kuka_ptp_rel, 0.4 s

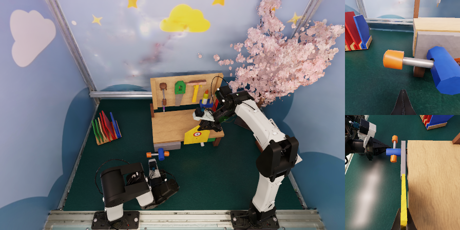R joints 19 110 108 -78 -43 -75, 337 -71 239, -8 68 -72, 99 12 1, 6. L joints -67 104 16 39 -76 -47, 238 158 60, 96 23 -17, 23 -97 0, 0. Camera -124 68 897, 63 -1 -77, -1 -100 1

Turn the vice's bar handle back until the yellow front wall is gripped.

R: PTP_REL {A1 0.09, A2 1.02, A3 1.17, A4 0.66, A5 0.12, A6 0.82}
R: GRIP(0.0)
